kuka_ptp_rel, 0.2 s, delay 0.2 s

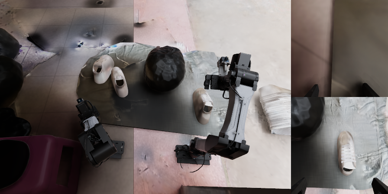R joints -13 76 97 -82 -6 -11, 276 -296 347, 50 0 -87, -2 -100 -1, 95. L joints 38 62 12 -1 0 -1, 199 406 48, 50 39 -77, 62 -78 0, 63. Camera -180 33 978, 49 1 -87, 7 -100 2

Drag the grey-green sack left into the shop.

L: PTP_REL {A1 -0.11, A2 2.05, A3 -0.75, A4 2.67, A5 -0.13, A6 -0.18}
L: GRIP(62.2)
